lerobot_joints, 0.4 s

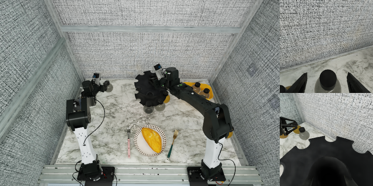R joints 25 113 94 -4 -15 -5, 518 -17 252, 69 61 -39, 66 -75 -1, 38. L joints 13 126 76 40 31 6, 598 344 148, 93 -33 -16, -33 -94 -1, 68. Camera -126 66 888, 63 0 -77, 0 -100 0
{"right_j1.pos": 24.5, "right_j2.pos": 112.8, "right_j3.pos": 94.0, "right_j4.pos": -4.4, "right_j5.pos": -15.5, "right_j6.pos": -5.4, "right_grip.pos": 40, "left_j1.pos": 12.7, "left_j2.pos": 126.4, "left_j3.pos": 76.1, "left_j4.pos": 40.0, "left_j5.pos": 31.0, "left_j6.pos": 5.9, "left_grip.pos": 72}

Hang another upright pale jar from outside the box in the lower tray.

{"right_j1.pos": 24.5, "right_j2.pos": 112.8, "right_j3.pos": 94.0, "right_j4.pos": -4.4, "right_j5.pos": -15.5, "right_j6.pos": -5.4, "right_grip.pos": 34, "left_j1.pos": 13.0, "left_j2.pos": 127.8, "left_j3.pos": 76.0, "left_j4.pos": 38.8, "left_j5.pos": 32.9, "left_j6.pos": 7.0, "left_grip.pos": 73}
